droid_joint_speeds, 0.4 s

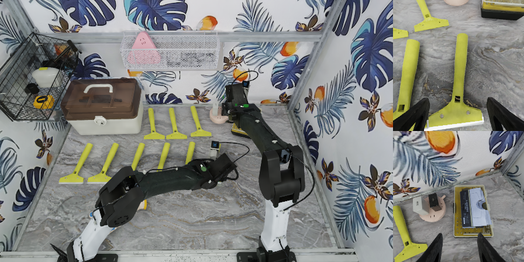R joints 13 113 98 -28 25 22, 545 -254 192, 73 -26 -63, -34 -94 0, 46. L joints -62 129 101 -29 -33 -41, 340 -133 70, 69 -13 -71, -18 -98 0, 77. Camera -128 -61 883, 62 -1 -78, -1 -100 0

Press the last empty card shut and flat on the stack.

[0.00, 0.00, 0.00, 0.00, 0.00, 0.00, 0.50, 0.03, 0.23, 0.16, 0.09, 0.02, 0.03, 0.15]
